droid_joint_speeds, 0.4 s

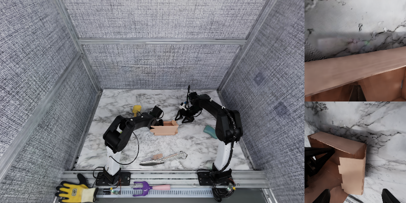R joints 12 116 90 -64 -36 8, 351 -128 85, -13 57 -81, 1 -82 -58, 67. L joints -37 113 70 -23 12 -42, 330 10 16, 19 -41 -89, 0 -91 42, 0. Camera -124 72 881, 64 0 -77, 0 -100 0

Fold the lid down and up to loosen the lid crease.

[0.16, 0.04, -0.08, 0.21, 0.06, 0.18, 0.29, 0.00, 0.00, 0.00, 0.00, 0.00, 0.00, 1.00]
